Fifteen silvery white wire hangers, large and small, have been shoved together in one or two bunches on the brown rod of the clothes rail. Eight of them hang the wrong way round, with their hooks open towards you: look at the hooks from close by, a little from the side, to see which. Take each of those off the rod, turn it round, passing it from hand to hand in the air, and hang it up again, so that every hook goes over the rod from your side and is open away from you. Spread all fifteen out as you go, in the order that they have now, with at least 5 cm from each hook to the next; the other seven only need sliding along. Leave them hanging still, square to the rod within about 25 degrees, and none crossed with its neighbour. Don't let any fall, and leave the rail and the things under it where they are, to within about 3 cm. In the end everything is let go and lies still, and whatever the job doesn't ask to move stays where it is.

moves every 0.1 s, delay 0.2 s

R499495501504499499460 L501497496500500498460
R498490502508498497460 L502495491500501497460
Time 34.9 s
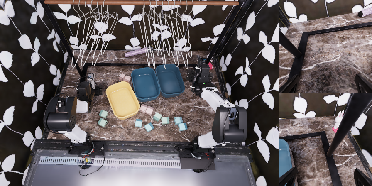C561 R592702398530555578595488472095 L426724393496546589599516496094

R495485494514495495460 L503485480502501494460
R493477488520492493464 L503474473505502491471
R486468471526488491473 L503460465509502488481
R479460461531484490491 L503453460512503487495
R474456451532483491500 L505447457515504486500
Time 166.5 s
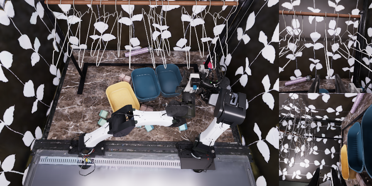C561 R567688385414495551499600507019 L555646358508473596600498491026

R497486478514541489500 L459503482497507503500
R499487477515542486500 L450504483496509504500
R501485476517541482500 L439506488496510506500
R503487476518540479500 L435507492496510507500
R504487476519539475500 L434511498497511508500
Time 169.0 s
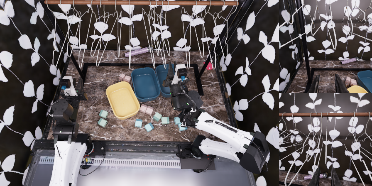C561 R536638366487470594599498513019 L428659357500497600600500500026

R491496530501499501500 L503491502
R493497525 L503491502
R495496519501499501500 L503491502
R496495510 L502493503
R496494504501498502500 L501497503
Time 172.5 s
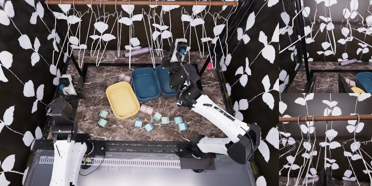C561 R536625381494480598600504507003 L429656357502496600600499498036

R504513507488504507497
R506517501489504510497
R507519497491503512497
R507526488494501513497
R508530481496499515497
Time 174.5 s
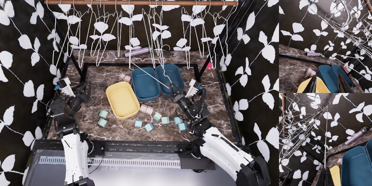C561 R541673359449490586549578538003 L438670359543497590571439464036

R487513488485460515497 L531520490465544465500
R490516494481459514497 L531516494467538472500
R493514496478458513497 L531513498469534477500
R494508503479460512497 L533507503477526484500
R496499507482463510497 L530499510484518489500
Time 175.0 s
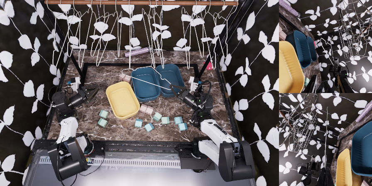C561 R543684364424496565517595526003 L448684360581501559513402484036

R496498508486470507497 L528493514492510494500
R498501507488476505497 L526493517497505497500
R498501504492484503497 L525494518
R499502503495489501497 L524495520
R499500500498495500497 L524495520499499499500
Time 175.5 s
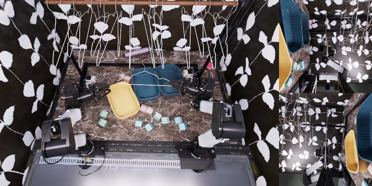C561 R543687372406498535498600503003 L462687361593500537500400501036

R499499500 L525496521499499500500
R500502500 L520497518499500500500
R500503500 L515498513499500500500
R500503501 L506499511
R500503501 L502500509
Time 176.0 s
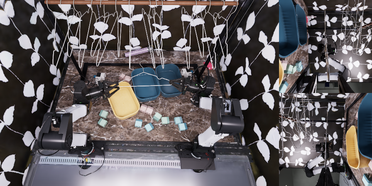C561 R543687373404498529498600500003 L473686365594500533500400501036

R500503501 L499499508
R500503501 L500499508
R500502501 L500499507
L500499507
L500499505
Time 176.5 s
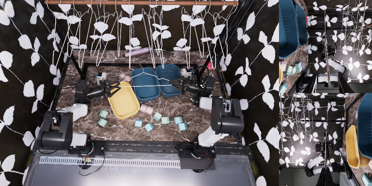C561 R543687373404498528498600499003 L474687366594500533500400501036

L500500503
L500501502
L500502501
hold
hold
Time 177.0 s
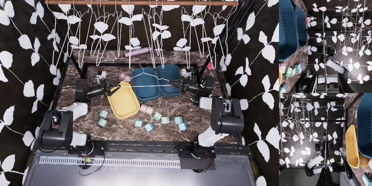C561 R543688373404498528498600499003 L474686367594500534500400501036

hold
hold
L499500501500500500464
L499501503499500500464
L499501503500500500485
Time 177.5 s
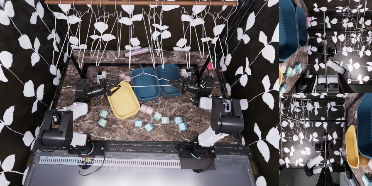C561 R543688373404498528498600499003 L474686367594501534500400502026

L499500502
hold
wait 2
R500500499500499500533
R499500498500499500533
R506500495500499500523 L499500502
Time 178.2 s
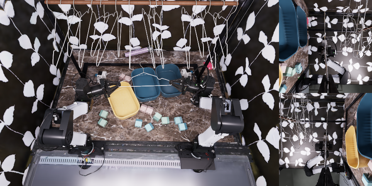C561 R543688373404498529498600500008 L474687368594501534500400503004

R513500493 L499499502502498500498
R525501491500502500500 L501499504507495503498
R533501488500504499500 L503498506512492505498
R528502487500505500500 L512499506522487510498
R519499488500505500500 L519500504530484515498
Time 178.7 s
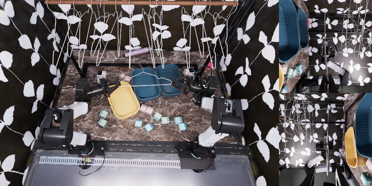C561 R548688373405498531498600500035 L474687369593501536501400501004

R507500490 L529500500537480521498
R501499491 L532501500542476526498
R500499493 L536499499543474529498
R500500493 L535498500543473531498
R500500494 L531495500540473530498
